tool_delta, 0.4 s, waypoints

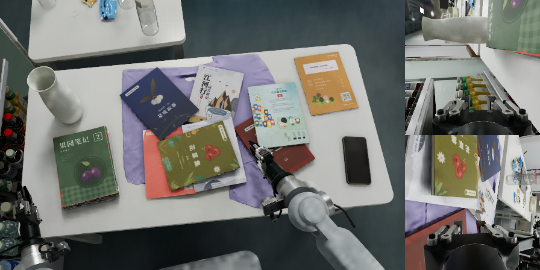R 150 1044 344, -36 55 75, -23 -84 50, 26. L -521 1025 211, -39 19 90, 7 98 -18, 30. Camera 1133, 0 94 34, 100 0 0

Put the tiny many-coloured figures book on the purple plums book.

R336460468488517489501 L500500500500500500501
